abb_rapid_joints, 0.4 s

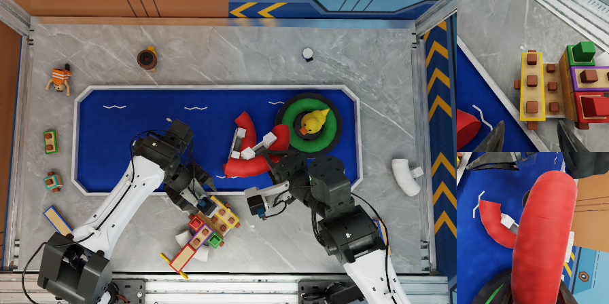R joints 22 82 59 -22 -20 -89, 348 -104 180, 51 56 -65, 65 25 72, 40. L joints -28 121 88 -70 43 110, 260 44 68, -46 -54 -71, -75 66 -1, 58. Camera 301 -10 860, 10 -1 -100, 1 -100 1
T_ROB_R: MoveAbsJ [22.0,81.6,58.8,-22.0,-19.5,-89.4], vmax, fine, tool0;
T_ROB_R: g_MoveTo 39.7;
T_ROB_L: MoveAbsJ [-27.6,121.1,88.1,-70.5,43.4,110.0], vmax, fine, tool0;
T_ROB_L: g_MoveTo 57.6;

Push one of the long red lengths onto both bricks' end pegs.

T_ROB_R: g_MoveTo 0.0;
T_ROB_L: MoveAbsJ [-27.9,121.1,87.4,-70.1,43.6,109.4], vmax, fine, tool0;
T_ROB_L: g_MoveTo 57.1;
